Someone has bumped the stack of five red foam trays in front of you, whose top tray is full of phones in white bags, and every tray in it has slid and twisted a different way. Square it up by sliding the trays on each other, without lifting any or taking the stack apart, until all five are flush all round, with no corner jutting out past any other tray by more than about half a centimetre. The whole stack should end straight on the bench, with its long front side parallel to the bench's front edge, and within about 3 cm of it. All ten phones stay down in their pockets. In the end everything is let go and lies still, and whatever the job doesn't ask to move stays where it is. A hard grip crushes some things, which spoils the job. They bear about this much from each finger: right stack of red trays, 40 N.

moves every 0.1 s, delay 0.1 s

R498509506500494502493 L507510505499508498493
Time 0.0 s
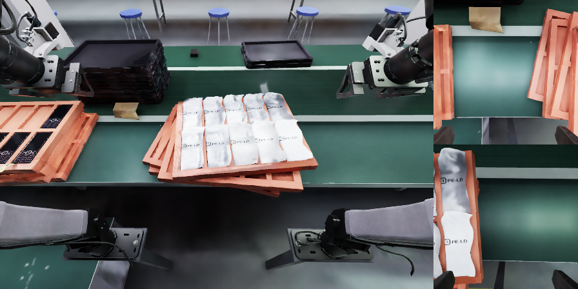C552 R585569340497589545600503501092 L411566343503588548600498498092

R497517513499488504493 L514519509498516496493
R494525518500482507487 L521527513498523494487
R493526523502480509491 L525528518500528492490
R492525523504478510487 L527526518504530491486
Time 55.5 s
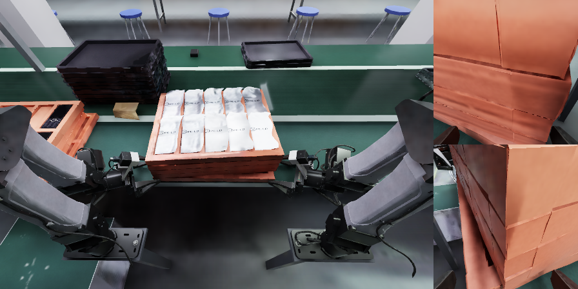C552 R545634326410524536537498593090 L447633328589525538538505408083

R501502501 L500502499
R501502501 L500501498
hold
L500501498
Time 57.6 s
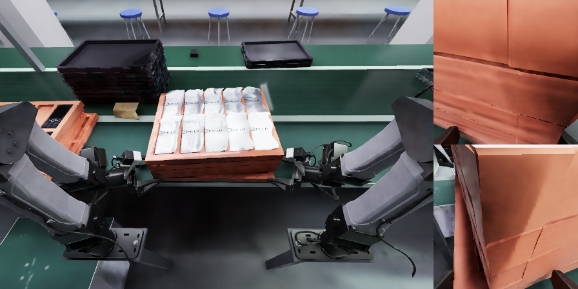C552 R544634328410526534534494594089 L448634328590526535535504407082

R479481466497489517486 L515484487500509488486
R481481464498491516486 L516484486500510488486
R481481462498491516486 L517484486500510487486
R481481462498492516486 L518484486500511488486
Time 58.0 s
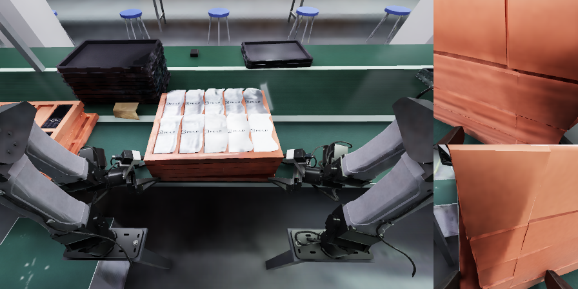C552 R544634327410526535534492594075 L447634329589526536537503407072

R481480465499491517486 L518484487500511488486
R481481468498491517486 L518485487500511489486
R481481470497490517486 L519482486501513488486
R481481470496490517486 L518482487502513489486
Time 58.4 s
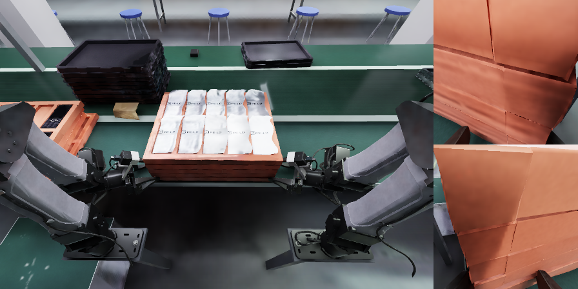C552 R544634325410526536534490593059 L446634328589526537538501408063

R481482470496490517486 L518482487502512489493
R480482470495490517486 L518483486502511489493
R481482470495490517486 L519482486502511488493
R480481470496489517486 L519482486502511488490
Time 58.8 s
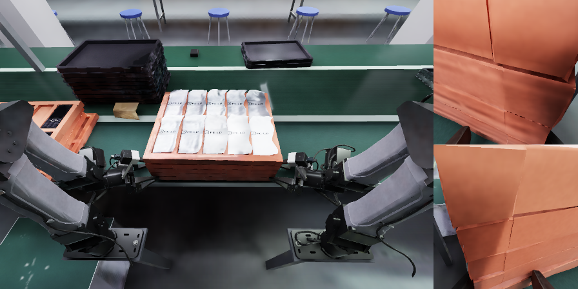C552 R544634325410526536535491593053 L446634328589527536537501407062

R480481471496490517493 L519482486502511488490
R480482472496490516487 L518483487502510488490
R480482472496490516493 L519482486502511488490
R480481472496490517493 L519482486502511487490
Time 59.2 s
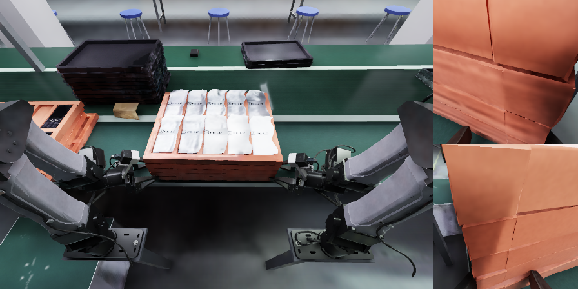C552 R544634325410525536535491593049 L446634328590527536537501407062

R480481472496490516493 L519482486502510488490
R480482472496490516490 L519483486502510488490
R480482472496490516490 L519482486502510488490
R480481472496490517490 L519482486502510487490
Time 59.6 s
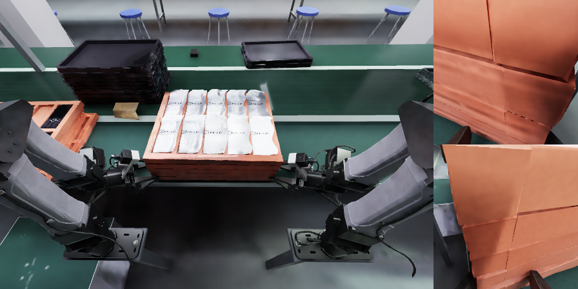C552 R544634325410525536535491593049 L446634328590527535536501407062

R480481472496490516490 L519482486502510488490
R480482473496490516490 L519483487502510488490
R486487477497494512490 L512486491503506491490
R493493482498499508490 L506490495504503495490
R499498486498503504490 L499494499504499498490
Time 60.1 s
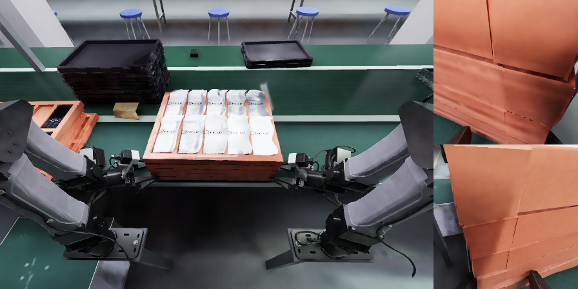C552 R545634324410525537535491593044 L446634328590526536537501407059

R506503492499506499492 L493497503505496501489
R506502494498506500509 L493497504505496501516
R505502494497506501511 L493496504504496502520
R501502494496504502525 L496495504503498501532
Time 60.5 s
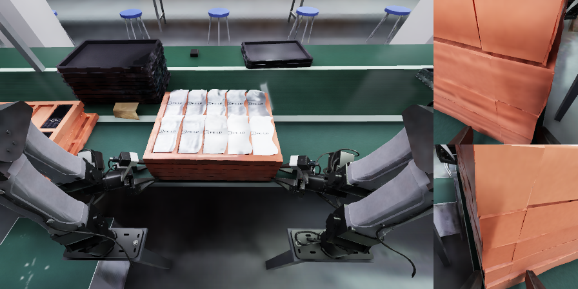C552 R546634323412526540539490592048 L445635327589526538539502408071

R498501495495502502519 L499495504502500500519
R509493498494508503521 L488489502500494499509
R520486500493514504511 L477482500499489499500
R527480497492519505516 L469475497499484498500
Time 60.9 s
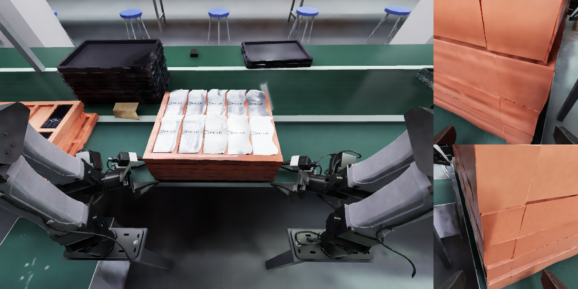C552 R549632324415526546545490589077 L442633328586526544545502411089

R526481491489520507511 L470472492498483497500
R513488488489513508506 L484479490497490496500
R502495489490506508500 L496486492497496495500
R496499491492501508500 L503491495498501496500
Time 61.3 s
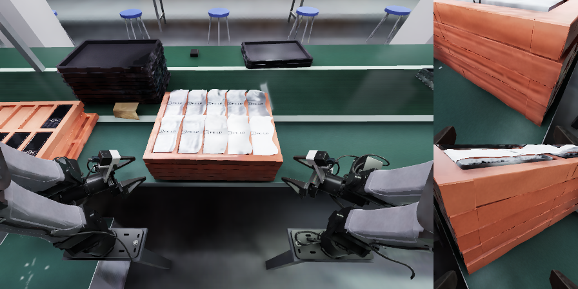C552 R556627324424526559560494580088 L434628326578527556558501419089

R496500494494501506500 L502491499500501497500
R497499495496501505500 L500491501
R498499496497501504500 L499491503
R498499496497501504500 L499492503
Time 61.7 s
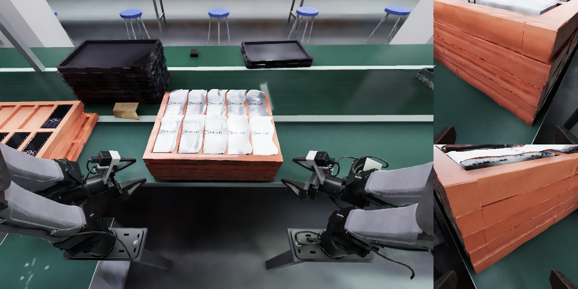C552 R556628323423527558560497580088 L434628326579527555557499418089

R498498497498500504500 L500494502
R498498498499500503500 L500495501
R499498499 L500497501
L500498501
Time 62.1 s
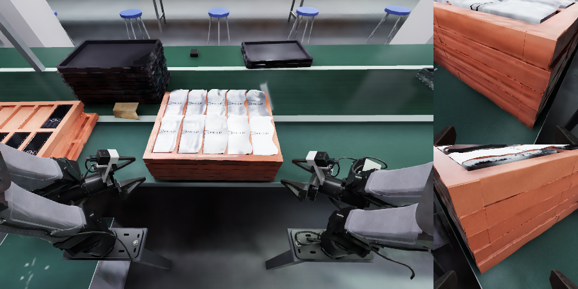C552 R555628322423526558560500580088 L434626326580525555557499418089

hold
hold
hold
hold
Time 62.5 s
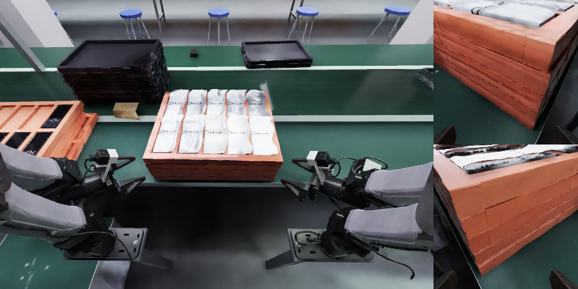C552 R555627322422525558560501580088 L434626326580525555557500418089

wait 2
R489481500502493498493 L511482499502505502493
R478462500505485496493 L522463498505511504493
R477462505506483496488 L525464501504512503489
R483474507502486498491 L520478502498509499492
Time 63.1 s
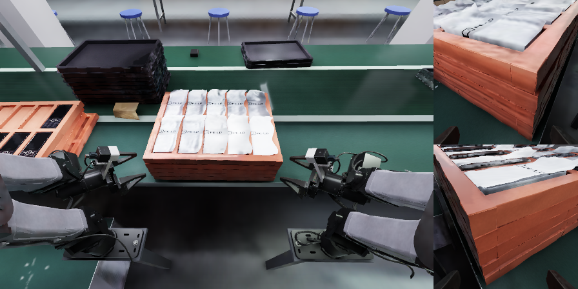C552 R551618323417524551550490586078 L439616327583524550548514414080

R488491505497491500495 L513496502492506496500
R490497505496493500500 L509500505493504498500
R492495506500494499500 L506498508497504500500
R493493509502494498500 L506497509500504501500
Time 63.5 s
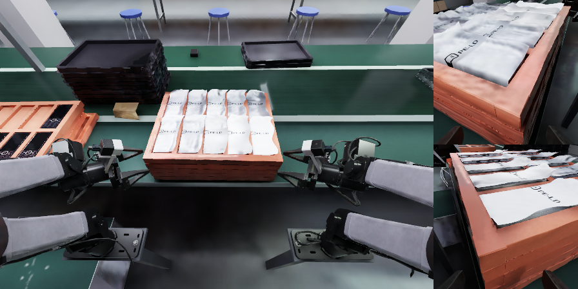C552 R547617323412524542542496591073 L444615326587524543543505410076

R494493511503494497500 L505497510501504502500
R494493511504494497500 L504499510501504502500
R497494510504496497500 L502500509
R499496508504498497500 L499501508
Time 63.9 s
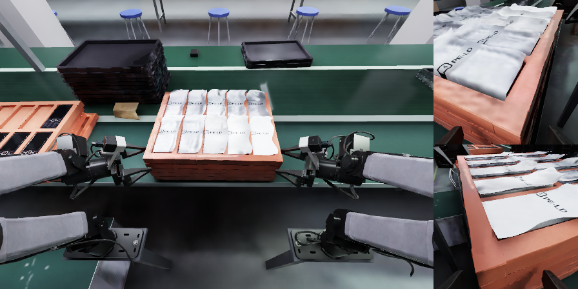C552 R545616324410524537537497593073 L446614327589524539539505408076

R500497507504499497500 L499501506
R500497506504499497500 L499501506
R500497506504499497500 L499502505
R500497506504499497500 L499502505
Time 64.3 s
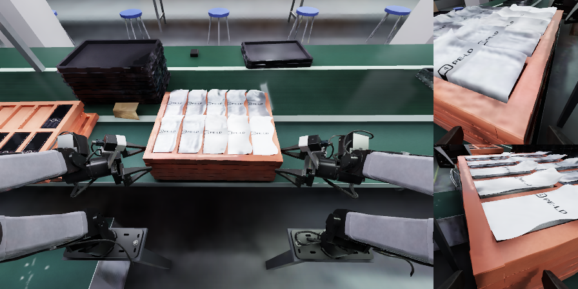C552 R545616324410524537537497593073 L446614327589524539538505408076

R500497506504499497500 L498502505
R500498505503499497500 L499502504
R501500504502500498500 L499502503
R501501503 L499502501
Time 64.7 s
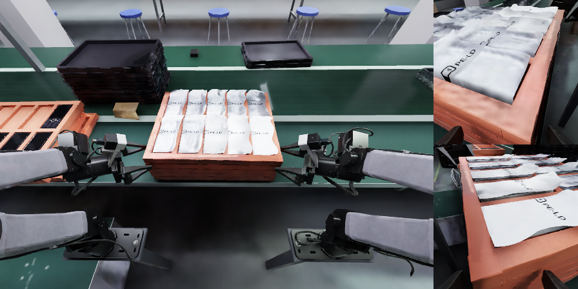C552 R545614325410524536536495593073 L445614329589524539538507408076

R501503501 L499502500
R501503501
R501502500
R500502499
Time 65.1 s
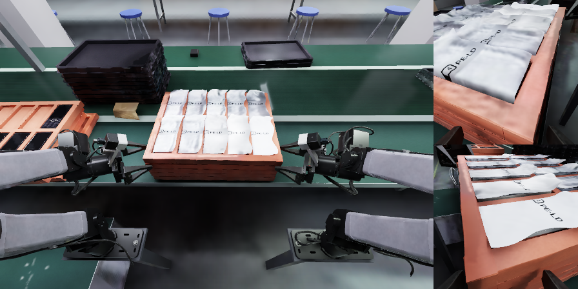C552 R545615326410525537536493593073 L445614329589525539538507408076

hold
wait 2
R498501500500498500500 L503499501500501500500
R495501502500497500500 L505499503500503500500
R494501504500495500500 L508499503500505500500
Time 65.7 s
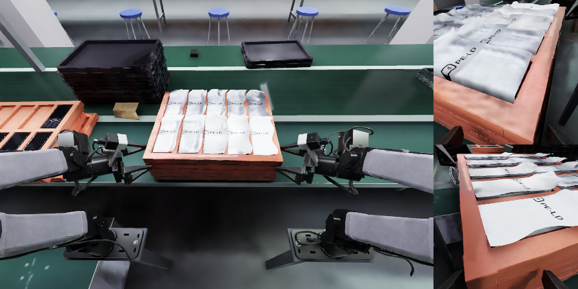C552 R544616326410525535535495593073 L446614329589525538537506407076

R494498506502495500500 L508498505500505500500
R494495502501495502500 L508496500500505498500
R492493496501495503500 L509495494499505495500
R489490492502493506500 L512491490499506492500
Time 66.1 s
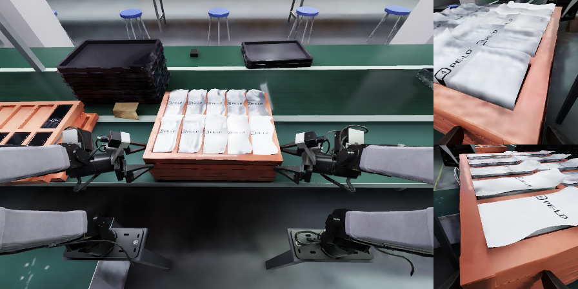C552 R544616327409525533534497594073 L447614330590526535535505407076

R486486489502492508500 L515487487500508490500
R483483486503490510500 L518484484500509487500
R481479483503489513500 L520480480500511485500
R482478480504489513493 L518479477502510485493
R483477477505490513493 L516478473504508485493
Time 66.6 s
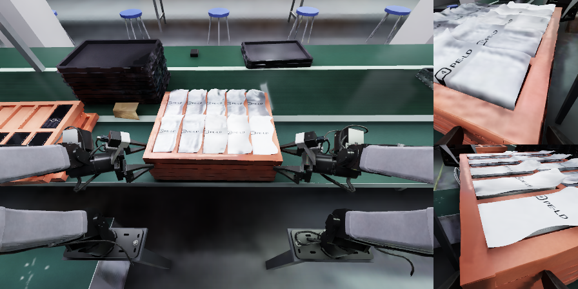C552 R544616327409526534534496594070 L447614330590526535535505407074

R483477477505490514486 L517478473504508485486
R483477477505490514486 L517477474503509484486
R483477479505490514486 L518478475502509483486
R482477478505489515486 L519477477502510482486
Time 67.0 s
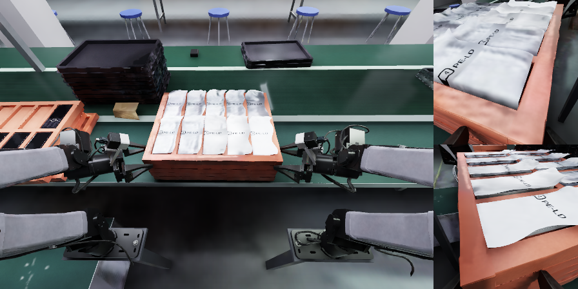C552 R544616326410527534534496594065 L446614329589527537536508407064

R482477479505489515493 L519477478502510483486
R483477479505489515493 L519478479502510483493
R482477479505489515493 L519477478502510483493
R482476479505489515490 L519477478502510483493
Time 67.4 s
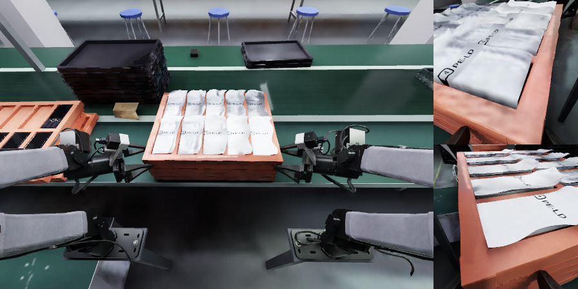C552 R544616326410527534534496594065 L446614329589527537536508407064

R488482483505493511490 L512483482502506487490
R495487487506497507490 L506488487503502491490
R501493490506501503490 L498493491503498496490
R507498495505505499487 L492499495504494500487
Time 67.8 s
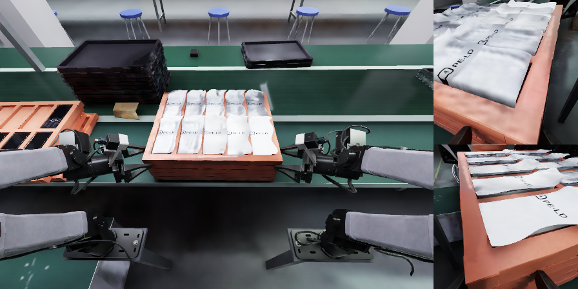C552 R544616325410526535535494594056 L446614328589526538537508408057

R508498496504505500504 L492500496502494500504
R507499496502505501508 L494500496501494499506
R503500496499503502525 L499501495499497498523
R498500494498500502518 L504502494497500498518
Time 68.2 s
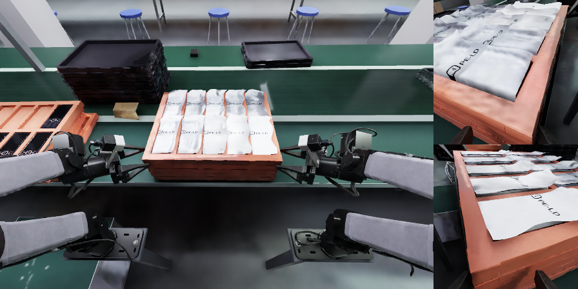C552 R546615325412526539538491592068 L444613328587526542541510409066

R506510495496505503515 L496513495495496497516
R513517496496509504506 L489521496495493497507
R517523496495512504500 L485526495494491496500
R513517496497509503500 L488521495497493497500
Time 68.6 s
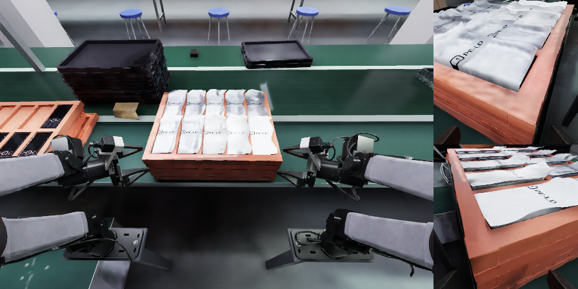C552 R549620324415527545546498589083 L441618328585526546547502412082

R510512497500507502506 L492516494500495499506
R509510497501507502506 L494513494501495499506
R508511495501506502500 L495513493501495498500
R507510495501505502500 L496512493501496498500
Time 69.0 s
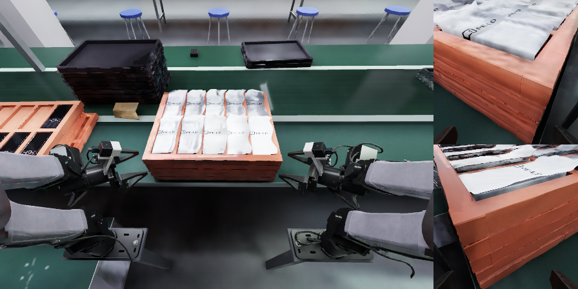C552 R552624324418527551553501585088 L437622328582527551553501415087

R506507496502505502500 L496510493501497498500
R505507495502504502500 L497509493501497498500
R504506495502504502500 L498508493501497498500
R504505496502504502500 L499508492501497498500
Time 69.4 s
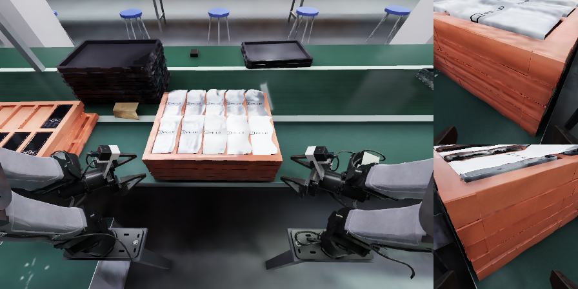C552 R555626324421527555557502582088 L435625327580527554556500417087

R501503495502503502500 L501506493501498498500
R500501496502501502500 L502503493
R499500496 L504501494
R499499497 L504501494
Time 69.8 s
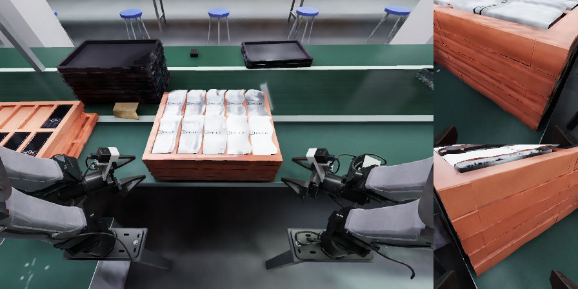C552 R556628323422527556559503581088 L434626327579527555558500418087

R499497498503501501500 L504501494
R499497498503501501500 L504501494
R499497498503500502500 L503500495
R499497499 L502498497
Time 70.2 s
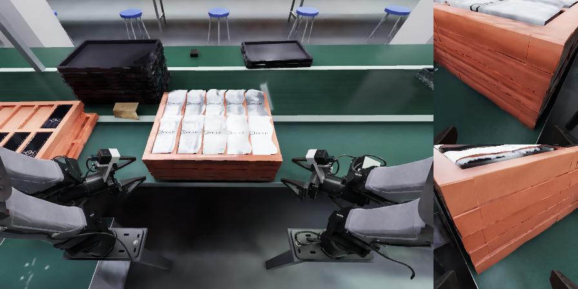C552 R556628323422527557559501580088 L435627326579527556558499418087

R499497499 L501498499
R499498499 L501498499
hold
hold
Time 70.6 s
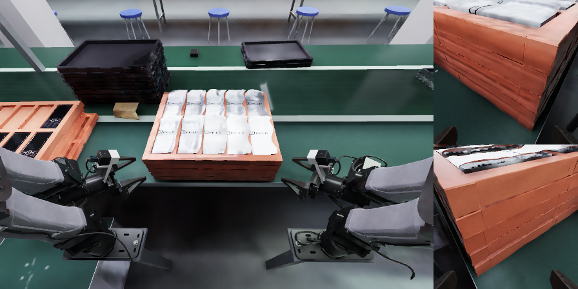C552 R556627323422525557559500581088 L435626326579525556558501418087

hold
hold
hold
hold
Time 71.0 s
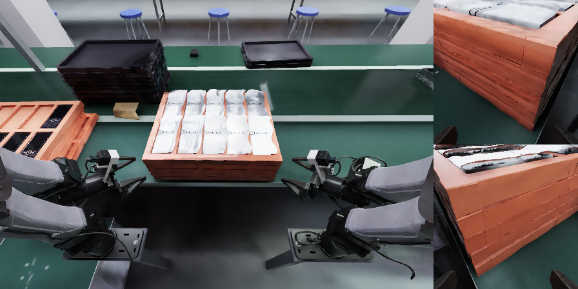C552 R555627323422524557559500581088 L435626326579525556558501418087

hold
hold
hold
hold
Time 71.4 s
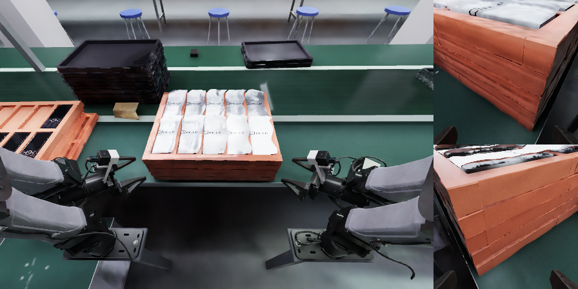C552 R555627323422524557559501581088 L435626326579525556558501418087

hold
hold
hold
hold
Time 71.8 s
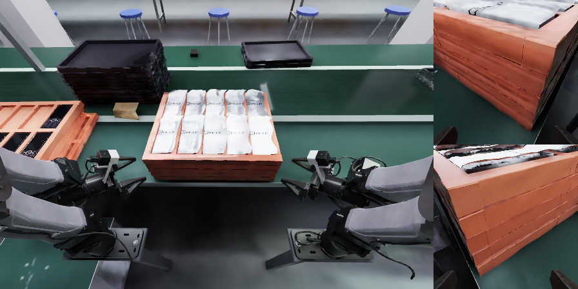C552 R555627323421525557559501581088 L435626325579525556558500418087

hold
hold
hold
hold
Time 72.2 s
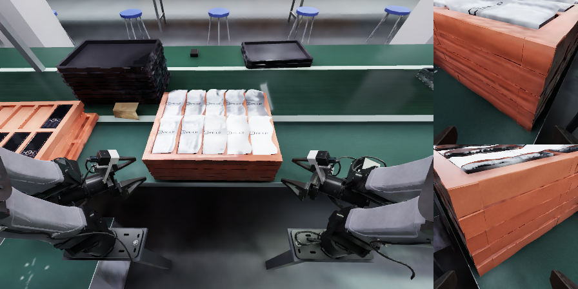C552 R555627323421525557559501581088 L435626325579525556558500418087

done
